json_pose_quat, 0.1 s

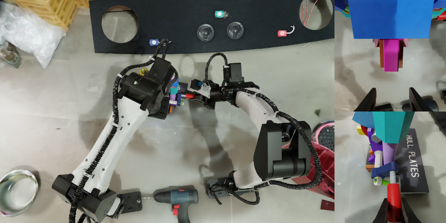R 367 -136 101, 29 71 -65, 94 -33 5, 18. L 297 33 220, 17 -3 -99, -33 -94 -3, 47. Camera 87 17 829, 30 -5 -95, -15 -99 0
{"right": {"position": [0.367, -0.136, 0.101], "rotation": [0.223, -0.735, -0.532, -0.356], "gripper": 0.018}, "left": {"position": [0.297, 0.033, 0.220], "rotation": [0.000, 0.982, -0.168, 0.085], "gripper": 0.047}}

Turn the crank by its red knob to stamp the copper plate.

{"right": {"position": [0.368, -0.137, 0.086], "rotation": [0.247, -0.743, -0.522, -0.339], "gripper": 0.017}, "left": {"rotation": [0.001, 0.982, -0.168, 0.085], "gripper": 0.048}}
